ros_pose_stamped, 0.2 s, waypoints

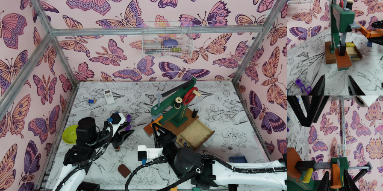R 208 32 297, 89 47 -1, 2 -2 100, 23. L 235 140 250, 51 -82 -25, -85 -53 1, 38. Camera -108 70 880, 64 1 -77, 0 -100 -2
right_pose: {position: {x: 0.2081, y: 0.0319, z: 0.2967}, orientation: {x: 0.376, y: 0.602, z: 0.608, w: 0.355}}
right_gripper: {position: 0.0227}
left_pose: {position: {x: 0.2349, y: 0.1395, z: 0.2496}, orientation: {x: 0.694, y: -0.381, z: 0.532, w: 0.300}}
left_gripper: {position: 0.0380}

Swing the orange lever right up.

right_pose: {position: {x: 0.2085, y: 0.0318, z: 0.2965}, orientation: {x: 0.372, y: 0.604, z: 0.610, w: 0.352}}
right_gripper: {position: 0.0043}
left_pose: {position: {x: 0.2344, y: 0.1392, z: 0.2490}, orientation: {x: 0.695, y: -0.380, z: 0.533, w: 0.298}}
left_gripper: {position: 0.0373}
